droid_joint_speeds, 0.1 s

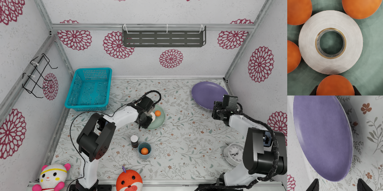R joints -10 96 52 -2 -1 91, 427 -378 92, 71 -12 -69, -68 12 -72, 48. L joints -35 115 79 -34 1 0, 362 46 35, 28 -20 -94, -58 -81 0, 38. Camera -109 53 880, 63 0 -78, 0 -100 0

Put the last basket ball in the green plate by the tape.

[0.00, 0.00, 0.00, -0.01, 0.00, 0.00, 0.49, 0.00, -0.01, -0.01, 0.00, 0.00, 0.00, 0.65]
